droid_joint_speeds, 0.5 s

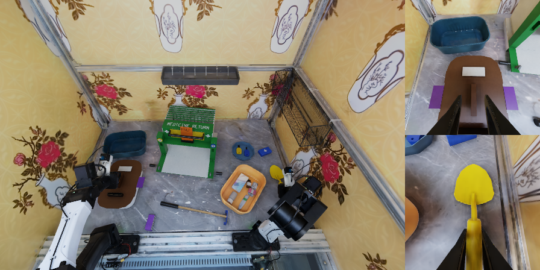R joints -53 86 33 -13 -28 -46, 237 -491 24, 59 -2 -81, -2 -100 1, 24. L joints 14 48 34 -32 11 12, 261 332 146, 70 -4 -71, -5 -100 0, 38. Camera -130 -64 895, 64 -2 -77, -2 -100 1

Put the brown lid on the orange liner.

[-0.01, 0.01, 0.00, 0.00, -0.02, -0.01, 0.57, 0.00, 0.00, 0.00, 0.00, 0.01, 0.00, 0.59]
